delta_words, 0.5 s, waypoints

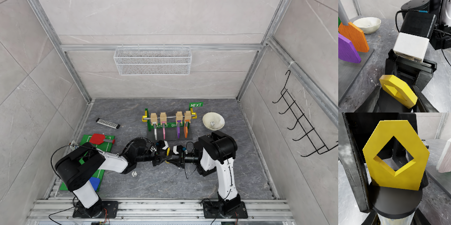R -2 850 380, -98 17 12, 12 0 99, 42. L -8 799 380, 90 35 27, 29 0 -96, 44. Camera 890, 0 77 64, 100 0 0

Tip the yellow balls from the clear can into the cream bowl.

R right 2 down 14 near 6 tipnear 3 cw 1 tipright 2 close 42 L up 10 tipaway 1 tipright 1 close 44
